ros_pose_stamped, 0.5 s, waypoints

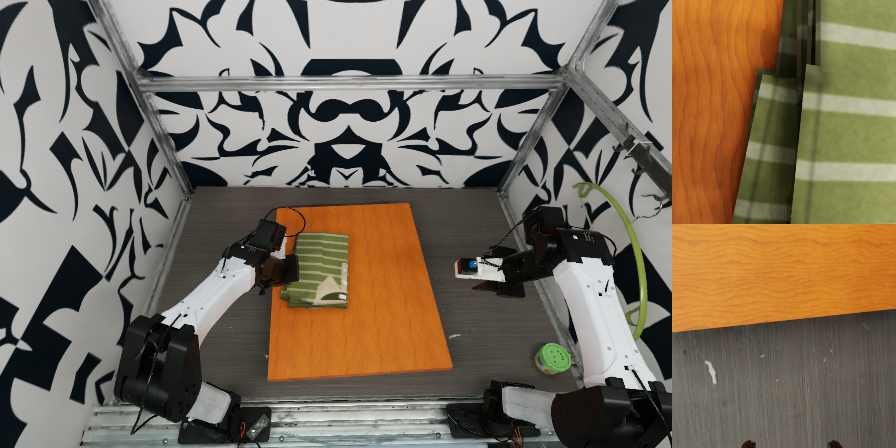R 242 -264 228, 27 36 -89, 96 -5 27, 33. L 324 171 119, 37 -25 -89, 0 -96 27, 0. Camera -125 68 897, 62 -2 -78, -2 -100 1
right_pose: {position: {x: 0.2424, y: -0.2645, z: 0.2280}, orientation: {x: -0.688, y: -0.688, z: -0.230, w: 0.035}}
right_gripper: {position: 0.0327}
left_pose: {position: {x: 0.3242, y: 0.1713, z: 0.1193}, orientation: {x: 0.973, y: 0.027, z: 0.189, w: 0.133}}
left_gripper: {position: 0.0000}

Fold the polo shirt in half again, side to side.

right_pose: {position: {x: 0.2426, y: -0.2642, z: 0.2283}, orientation: {x: -0.687, y: -0.688, z: -0.231, w: 0.035}}
right_gripper: {position: 0.0339}
left_pose: {position: {x: 0.3166, y: 0.1881, z: 0.1608}, orientation: {x: 0.974, y: 0.026, z: 0.181, w: 0.132}}
left_gripper: {position: 0.0172}
